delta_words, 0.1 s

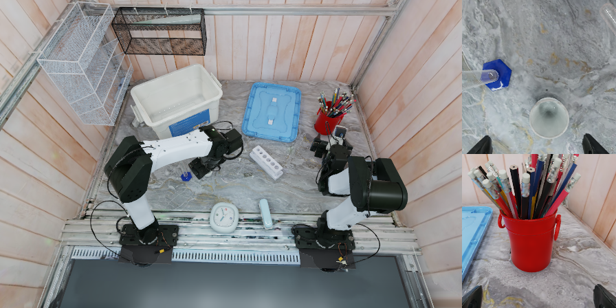R 379 779 538, 31 21 93, 95 -2 -31, 92. L -110 798 429, -27 93 24, 75 5 66, 75. Camera 880, -1 86 52, 100 1 0

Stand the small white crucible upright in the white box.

L right 8 up 6 away 6 tipaway 2 tipright 2 open 1
